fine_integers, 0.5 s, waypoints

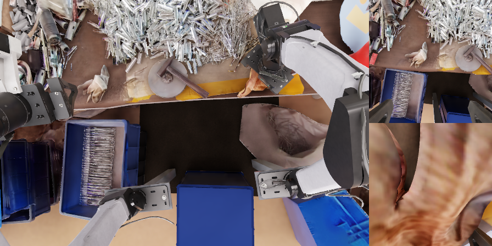R 322 -197 13, 1 -2 -100, -80 -59 0, 86. L 281 275 308, 47 -2 -88, -4 -100 0, 92. Camera 146 -23 699, 10 11 -99, -14 -98 -13
32175,-19730,1327,27950,-14108,329,8612,28067,27453,30799,30372,-517,7501,9200

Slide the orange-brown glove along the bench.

31999,-19295,2218,28002,-14185,-83,9200,28141,24593,29503,30429,-1649,6960,9200
